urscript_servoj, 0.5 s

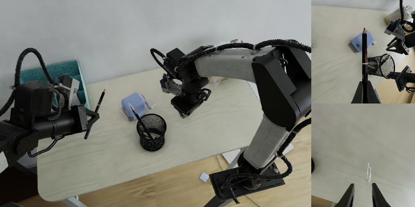R joints 24 97 58 -53 -2 -8, 248 -192 44, -4 2 -100, 52 -85 -4, 28. L joints -33 61 40 -21 20 -30, 231 91 165, 39 -66 -65, -33 -75 57, 6. Camera -122 2 740, 52 -13 -84, -23 -97 0
servoj([0.4179, 1.6936, 1.0207, -0.9248, -0.0378, -0.1332]) # right
rq_move(180) # right
servoj([-0.5772, 1.0726, 0.6903, -0.3748, 0.3479, -0.5319]) # left
rq_move(239) # left

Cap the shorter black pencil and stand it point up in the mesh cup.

servoj([0.4268, 1.6950, 1.0184, -0.9089, -0.0060, -0.0939]) # right
rq_move(184) # right
servoj([-0.5780, 1.0726, 0.6903, -0.3733, 0.3455, -0.5322]) # left
rq_move(255) # left
